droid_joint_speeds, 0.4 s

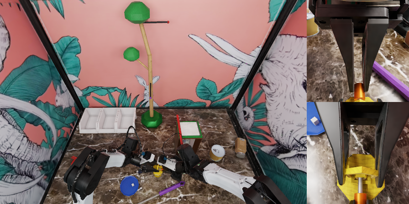R joints 34 88 43 -6 -28 -33, 256 -32 75, 18 69 -70, 97 -24 2, 11. L joints -24 114 53 6 75 55, 266 4 77, -26 -94 -22, -96 27 0, 29. Camera -48 15 882, 70 1 -71, 0 -100 -1

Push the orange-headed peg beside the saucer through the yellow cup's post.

[0.01, 0.04, -0.05, 0.23, -0.05, 0.08, 1.00, 0.00, 0.01, 0.00, 0.01, 0.00, 0.00, 1.00]
